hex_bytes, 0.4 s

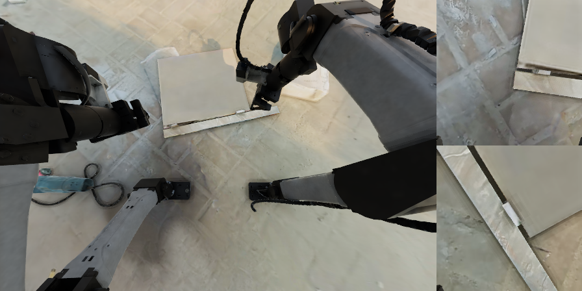R 136 385 275, -26 96 15, 31 -6 95, 93. L -250 315 148, -16 89 44, 94 0 35, 93. Camera 550, 0 97 24, 100 0 0

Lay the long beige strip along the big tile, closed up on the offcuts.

7138B85D2715965A32005800800800800800800000
